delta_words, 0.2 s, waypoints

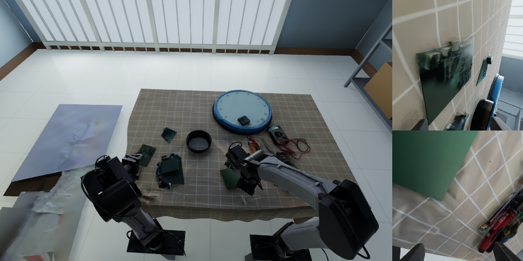R 232 738 328, 31 91 26, 56 -40 73, 72. L -274 778 439, 27 54 80, 15 -84 52, 62. Camera 824, 0 78 63, 100 1 0

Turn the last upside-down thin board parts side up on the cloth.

R left 41 up 9 away 2 tipaway 23 ccw 16 tipright 9 close 1 L up 34 near 17 tipnear 6 ccw 5 tipleft 2 open 1
